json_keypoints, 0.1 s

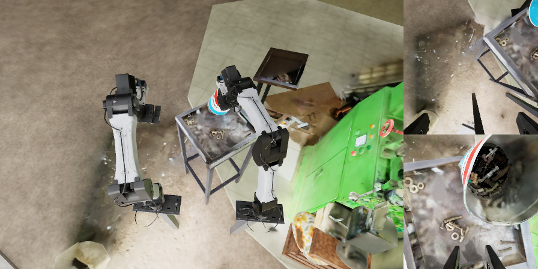R 429 -45 193, 36 15 -92, 44 -90 2, 28. L 268 271 302, 47 -1 -88, -1 -100 1, 95. Camera -191 20 988, 50 3 -87, 8 -100 1
{"right": {"points": [386.5, -63.1, 303.6, 419.1, -23.5, 192.6, 439.8, -66.3, 193.6]}, "left": {"points": [211.9, 273.2, 407.7, 267.3, 214.1, 302.2, 268.4, 328.7, 300.9]}}

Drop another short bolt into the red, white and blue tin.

{"right": {"points": [363.2, -64.3, 293.8, 383.8, -30.7, 178.3, 407.0, -69.0, 180.0]}, "left": {"points": [211.8, 273.2, 407.9, 267.3, 214.0, 302.4, 268.4, 328.6, 301.1]}}
